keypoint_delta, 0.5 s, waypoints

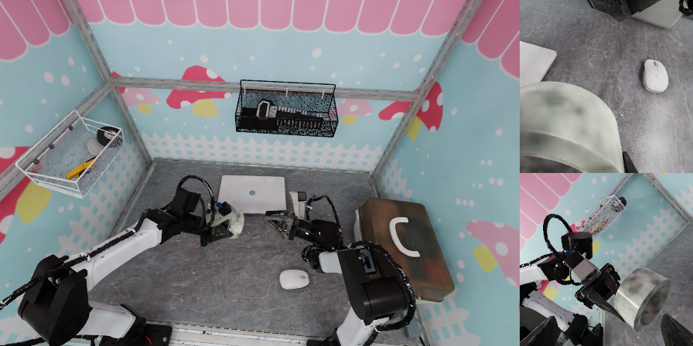R 35 634 387, -94 -17 29, 8 73 68, 84. L -93 702 369, 79 60 11, 23 -11 -97, 18. Camera 874, 1 74 67, 100 -1 0

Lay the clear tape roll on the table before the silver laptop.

R494500463528472578506527504 L524511505428566512429563475
